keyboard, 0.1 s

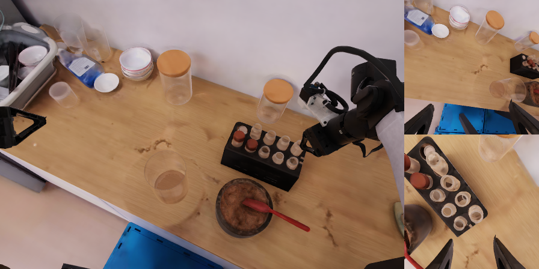R 263 528 271, -15 96 25, 88 1 47, 49. L -337 392 244, 38 71 59, 92 -31 -23, 92. Camera 703, 0 88 48, 100 0 0

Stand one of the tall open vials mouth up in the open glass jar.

R> a1 f5 w2 x1 L> w1
